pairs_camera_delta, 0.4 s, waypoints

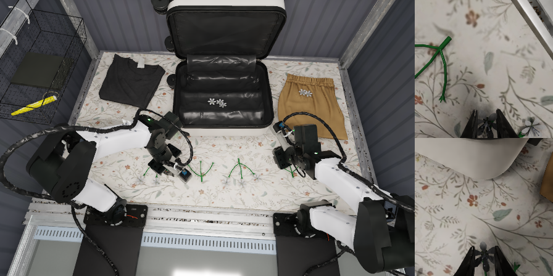R 250 50 898, -23 -6 97, 90 -39 19, 22. L -116 118 871, 25 61 75, -65 68 -33, 22. Camera 862, 0 -47 -88

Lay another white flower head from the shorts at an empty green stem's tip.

R: position x=-4 y=+5 z=+4 rotation rx=-0.3 ry=-1.1 rz=+0.0 grip=-3 | L: position x=-2 y=+12 z=-2 rotation rx=-2.3 ry=-0.3 rz=+0.2 grip=-3
